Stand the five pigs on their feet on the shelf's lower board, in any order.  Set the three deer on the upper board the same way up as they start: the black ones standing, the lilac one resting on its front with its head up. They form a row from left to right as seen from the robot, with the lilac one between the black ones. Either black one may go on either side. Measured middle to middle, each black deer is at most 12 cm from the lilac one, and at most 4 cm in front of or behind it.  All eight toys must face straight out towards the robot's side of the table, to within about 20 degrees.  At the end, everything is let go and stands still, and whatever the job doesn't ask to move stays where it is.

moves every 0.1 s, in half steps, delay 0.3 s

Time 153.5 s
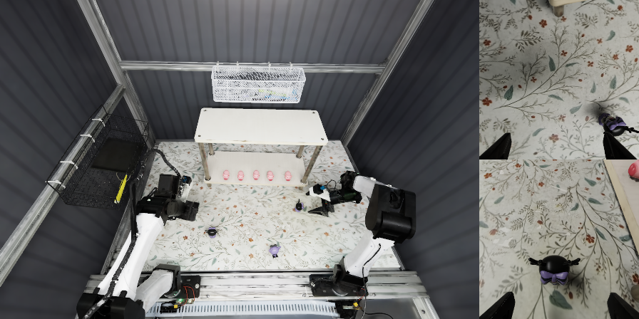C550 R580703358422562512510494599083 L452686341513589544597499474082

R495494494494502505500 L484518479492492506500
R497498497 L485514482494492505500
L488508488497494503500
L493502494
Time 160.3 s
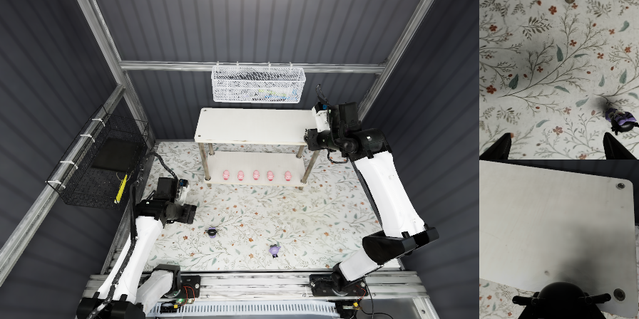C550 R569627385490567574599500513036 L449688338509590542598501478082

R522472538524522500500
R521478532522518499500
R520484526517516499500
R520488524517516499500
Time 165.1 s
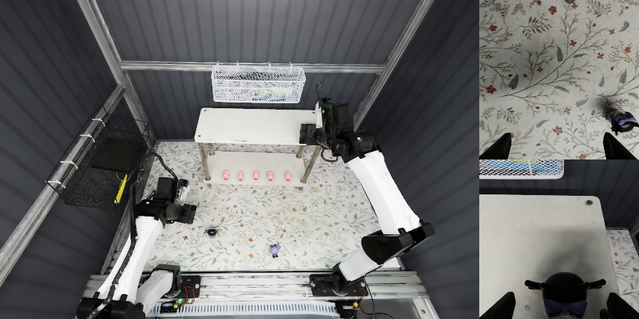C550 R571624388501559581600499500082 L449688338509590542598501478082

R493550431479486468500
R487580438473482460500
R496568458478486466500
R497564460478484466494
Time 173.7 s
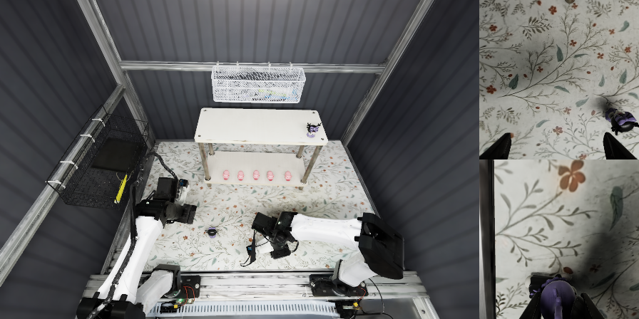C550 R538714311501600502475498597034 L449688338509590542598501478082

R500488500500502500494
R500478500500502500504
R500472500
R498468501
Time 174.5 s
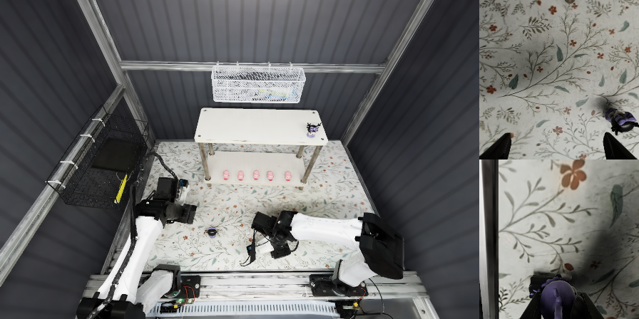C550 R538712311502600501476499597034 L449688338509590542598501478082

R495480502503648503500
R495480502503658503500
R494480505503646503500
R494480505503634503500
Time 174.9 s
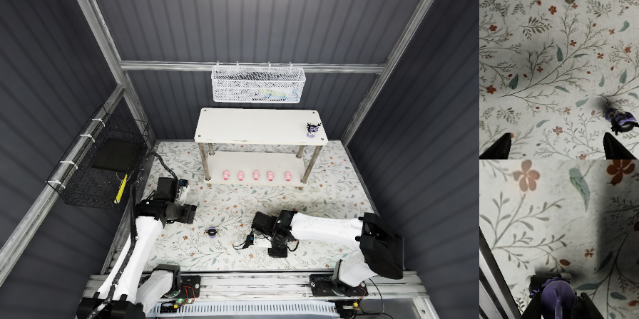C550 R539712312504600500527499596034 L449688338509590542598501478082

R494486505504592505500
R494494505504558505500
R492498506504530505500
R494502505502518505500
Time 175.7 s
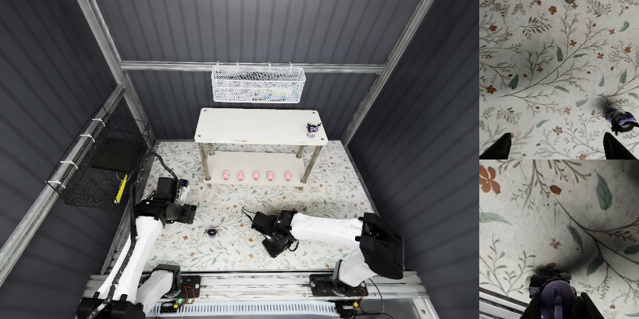C550 R540713312504600499585497552034 L449688338509590542598501478082

R496502502
hold
hold
hold
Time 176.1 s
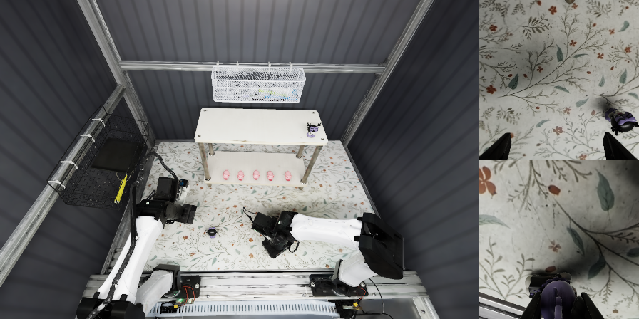C550 R540714312503600499585498552034 L449688338509590542598501478082

R498500501500504500540
R498500501500504500540
R500500500502502499525
hold
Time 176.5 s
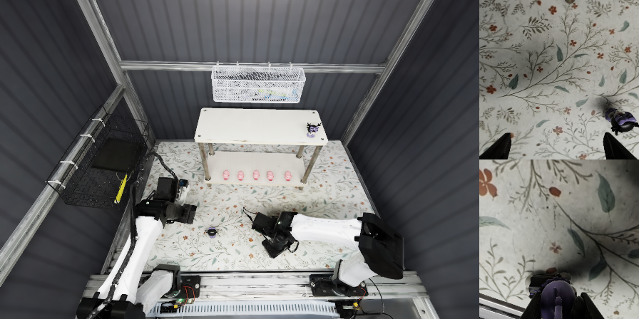C550 R540714312503600499586498551050 L449688338509590542598501478082

hold
hold
hold
hold
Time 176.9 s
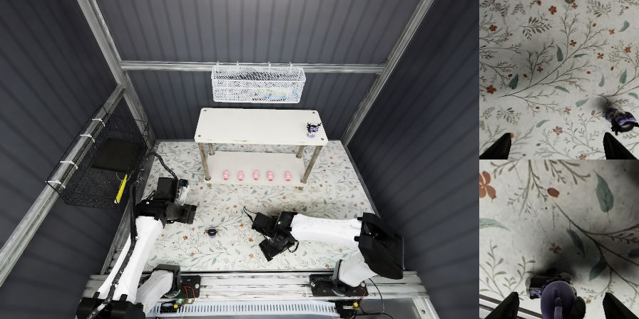C550 R540714312503600499587498550075 L449688338509590542598501478082

R500488500
R500476500
R501454502498498501500
R497432503499496503500
R495428509497482512500
R500436509491470519500
R506460508487458524500
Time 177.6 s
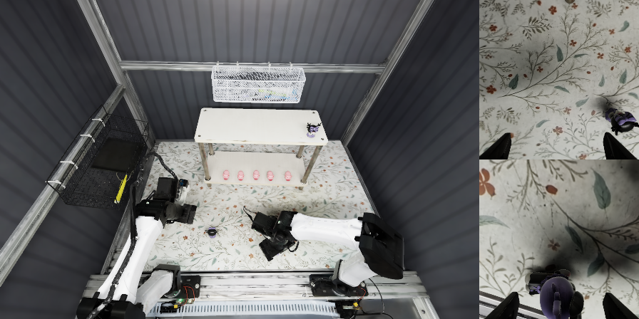C550 R540712312504600498587498550075 L449688338509590542598501478082

R504476509486452526500
R496486506487446530500
R495492504488444532500
R495494502490444535508
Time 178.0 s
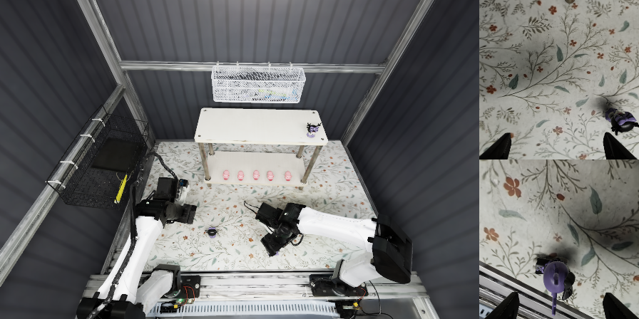C550 R540705315495600494579508561075 L449688338509590542598501478082

R490494502493444538508
R488494503495444542500
R487492501498444545500
R487490501499446547500
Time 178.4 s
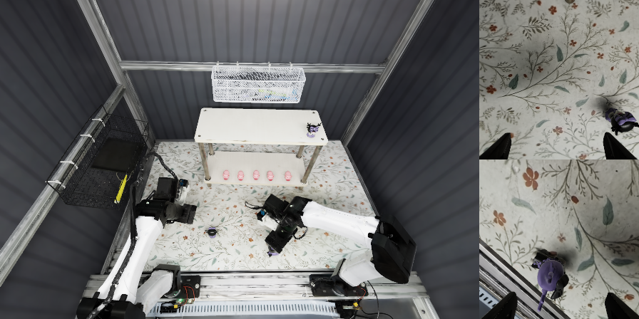C550 R541706316486598485562521576082 L449688338509590542598501478082

R488488499502446548500
R488486499503446549500
R490486498505448550500
R489484496506450552500
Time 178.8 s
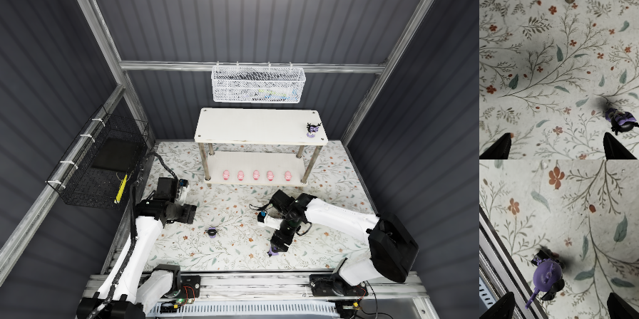C550 R541707317474594478539531587082 L449688338509590542598501478082

R490486493508450551500
R490484493509452553500
R491486491511452552500
R495486489511454552500
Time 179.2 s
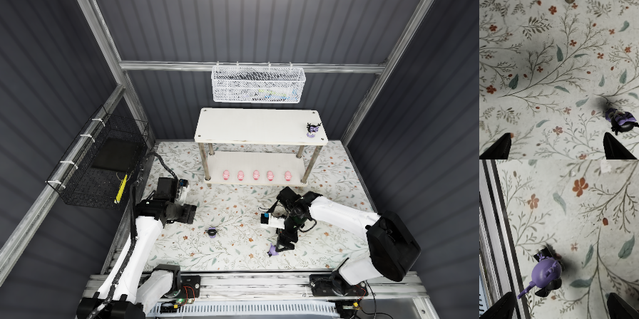C550 R542707318461588472513535593082 L449688338509590542598501478082

R496486486511456552500
R496484486513458553500
R497484484514460555500
R498482481515462557500
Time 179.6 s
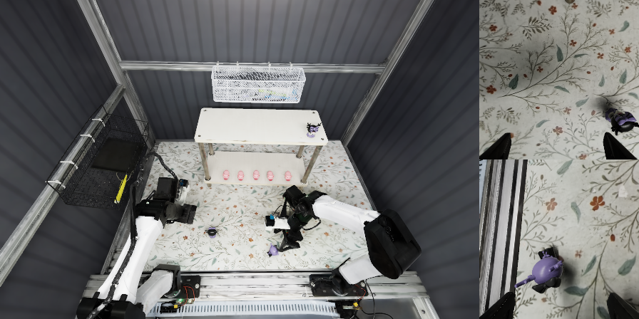C550 R542706318449580468487529595082 L449688338509590542598501478082

R499482483517464556500
R499480483517466556500
R500478480517468556500
R498478481510478542500
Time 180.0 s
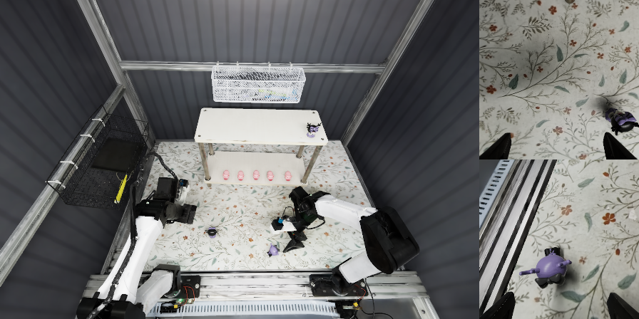C550 R544706317439571465465516592082 L449688338509590542598501478082

R495478480504486529500
R493478484497494519500
R495480485493498514500
R496482486492500510500
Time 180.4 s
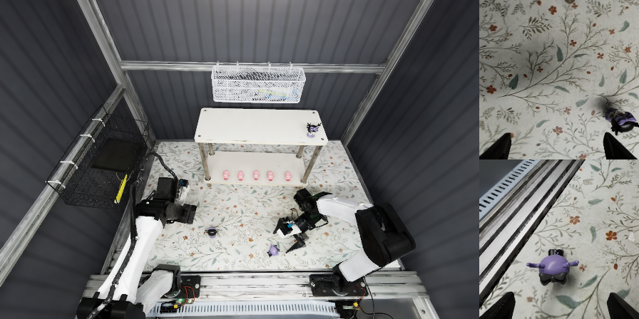C550 R544705316432563462452500588082 L449688338509590542598501478082

R498484486491500509500
R500486489492502506500
R500490491493502503500
R500494496
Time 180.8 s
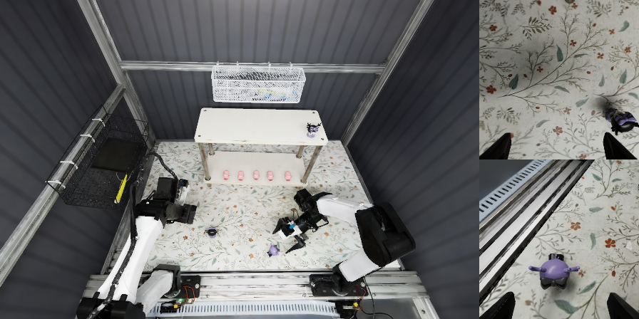C550 R544704315430560461450498587082 L449688338509590542598501478082

hold
hold
hold
hold
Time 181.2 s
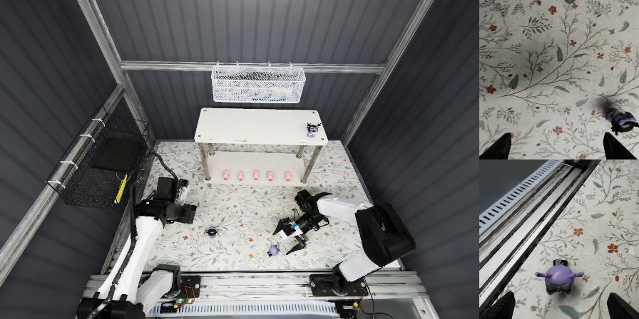C550 R544703314429557460451500587082 L449688338509590542598501478082

R495512498
R491522495502498499500
R482538490
R474548492
R472552491
R471550498
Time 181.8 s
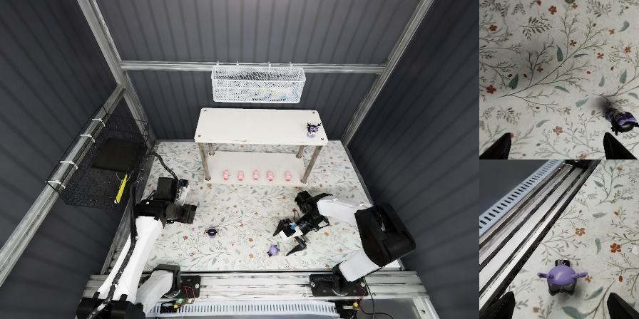C550 R543705313429557460451500587082 L449688338509590542598501478082

R471542504506500504500
R473534508506500504500
R480524509506500504500
R484516507
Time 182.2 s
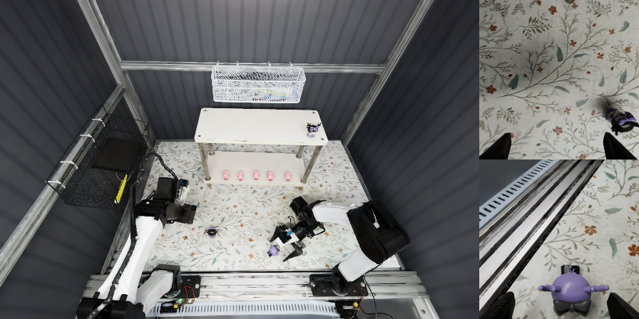C550 R541712309430558458450502586082 L449688338509590542598501478082

R487510506503502503494
R489508505501500502494
R491508504501500502489
R493506503501500502489
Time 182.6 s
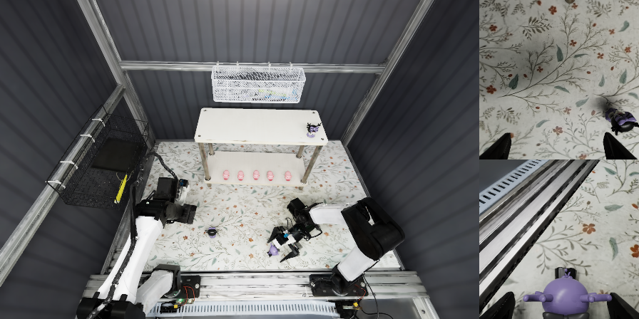C550 R539714310429558459450499587080 L449688338509590542598501478082

R493506503503500501489
R493504503503500501489
R496504500500500500489
R500502500500500500489
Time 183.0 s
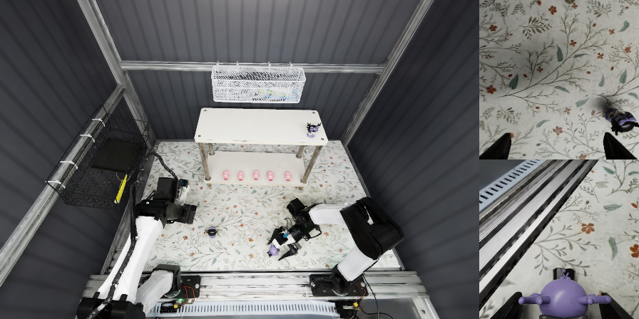C550 R538715310429557460450499587065 L449688338509590542598501478082

R502502499499500498489
R502500499500500500489
R502500499500500500489
R502500499500500500489
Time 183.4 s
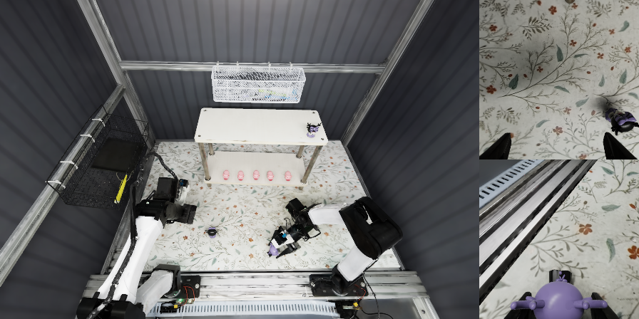C550 R538715311429557460450499587048 L449688338509590542598501478082

R500500500500500500489
R500500500500500500489
R500500500500500500494
R500500500500500500494
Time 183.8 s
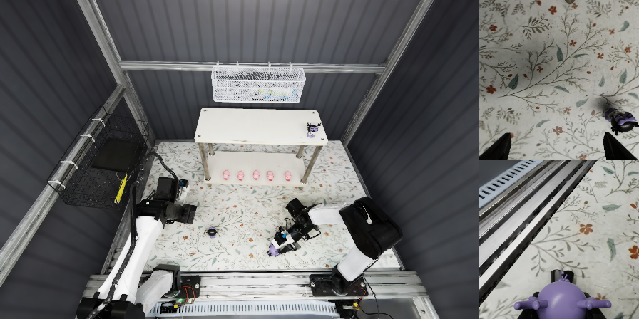C550 R538715310429557460450499587036 L449688338509590542598501478082

R500488500500500500494
R500478500500500500504
R499458507500502500500
R497436517500506500500
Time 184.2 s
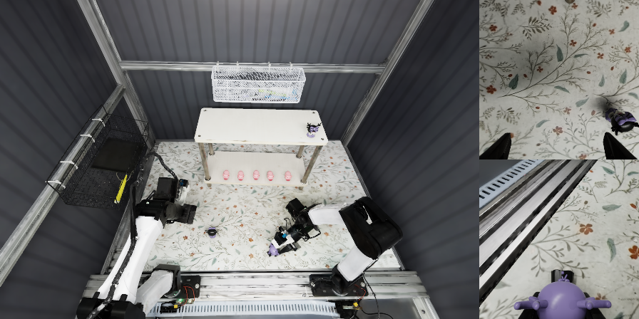C550 R538715310429557460450499587036 L449688338509590542598501478082

R489410543503514501500
R484394558500522500500
R486384570497532499500
R486380576495536498500
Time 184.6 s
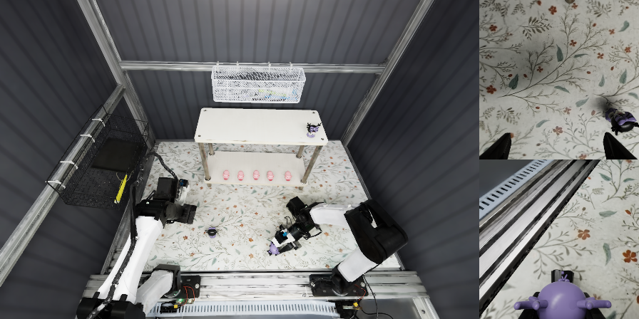C550 R537709312428557461451498587036 L449688338509590542598501478082

R488380576493540499500
R489382577492540497500
R493384576492542497500
R493384578495544498500
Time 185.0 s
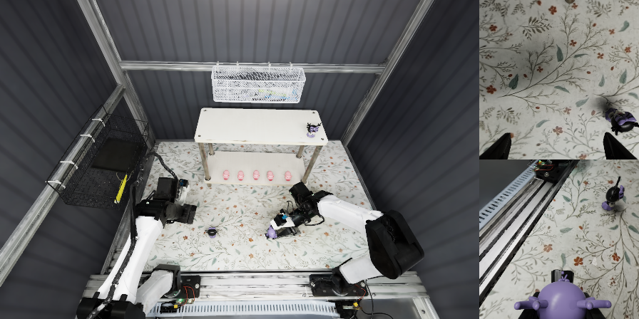C550 R534693323423557472463495593036 L449688338509590542598501478082

R497386576498546496500
R500386577500548496500
R502386578502550495500
R507386578502550495500
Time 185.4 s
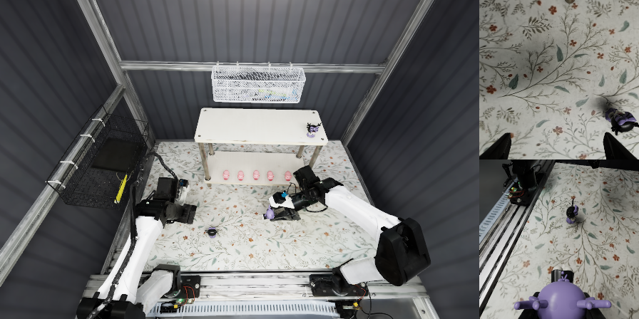C550 R532674335418555487484500599036 L449688338509590542598501478082

R511388574504552494500
R515390572505554496500
R518394569505554496500
R520394568507556497500
